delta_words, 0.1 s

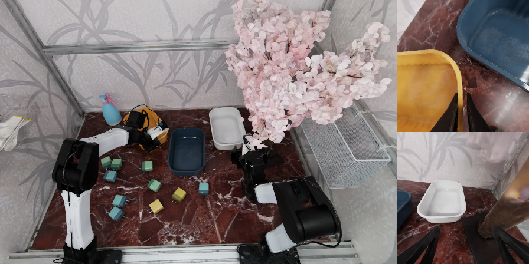R 192 743 514, 8 28 96, 98 -19 -3, 93. L -212 824 604, 37 83 42, 57 15 -81, 13. Camera 873, -1 78 63, 100 2 0

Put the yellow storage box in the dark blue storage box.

L left 2 up 3 tipaway 1 close 10
